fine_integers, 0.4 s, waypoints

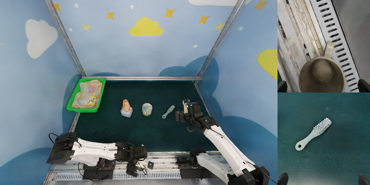R 269 -262 167, 63 1 -77, 2 -100 0, 93. L -17 46 62, -16 -38 -91, -94 34 2, 94. Camera -117 63 877, 64 -2 -77, -1 -100 1
26914,-26222,16692,-29543,-242,-10547,9333,-1714,4561,6250,15872,-22614,3233,9387

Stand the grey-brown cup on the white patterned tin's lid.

26913,-26222,16707,-29538,-241,-10555,9440,-1795,3984,3227,16063,-22700,3340,9428
